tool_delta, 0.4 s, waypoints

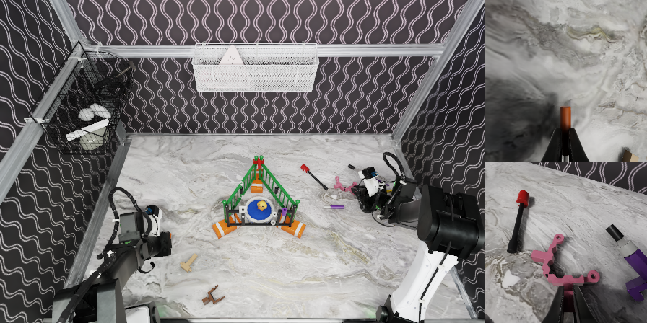R 397 866 574, -42 50 76, 87 -2 50, 10. L -244 864 380, 23 83 51, 97 -26 -1, 9. Camera 891, -1 78 63, 100 1 0

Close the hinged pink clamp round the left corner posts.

R500500500500500500490 L489497508501498498491
